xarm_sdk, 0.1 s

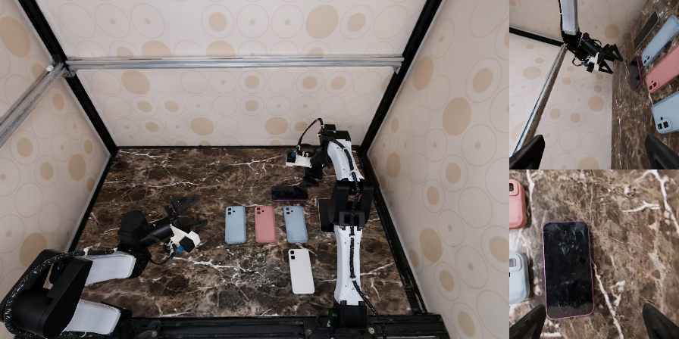R 520 -251 83, 12 46 -88, 99 -9 9, 94. L 295 101 193, 51 -86 -1, -23 -12 -97, 94. Camera -130 -54 900, 64 -2 -77, -1 -100 1
right.set_servo_cartesian([519.8, -251.4, 83.3, 174.3, -27.8, 87.6])
right.set_gripper_position(844)
left.set_servo_cartesian([295.3, 100.7, 193.5, -90.9, -15.0, -149.4])
left.set_gripper_position(847)

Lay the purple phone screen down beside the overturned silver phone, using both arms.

right.set_servo_cartesian([492.0, -239.8, 71.1, 180.7, -29.3, 89.5])
right.set_gripper_position(847)
left.set_servo_cartesian([295.2, 100.6, 193.6, -90.9, -15.0, -149.4])
left.set_gripper_position(850)
